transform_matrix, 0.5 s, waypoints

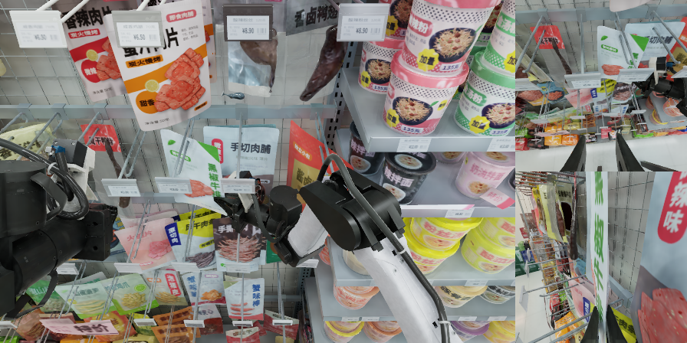R 455 106 1291, 49 87 -1, 87 -49 -1, 5. L 218 242 1523, 84 -7 -54, -9 -100 0, 25. Camera -104 13 1908, 73 0 -68, 0 -100 0
right matrix: 0.014 0.873 0.488 0.455 0.004 -0.488 0.873 0.106 1.000 -0.010 -0.011 1.291; gripper: 0.005
left matrix: 0.537 -0.091 0.838 0.218 -0.052 -0.996 -0.075 0.242 0.842 -0.003 -0.540 1.523; gripper: 0.025

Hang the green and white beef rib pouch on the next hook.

right matrix: 0.017 0.882 0.471 0.451 0.010 -0.471 0.882 0.109 1.000 -0.010 -0.017 1.286; gripper: 0.000
left matrix: 0.538 -0.090 0.838 0.218 -0.052 -0.996 -0.074 0.242 0.841 -0.004 -0.540 1.523
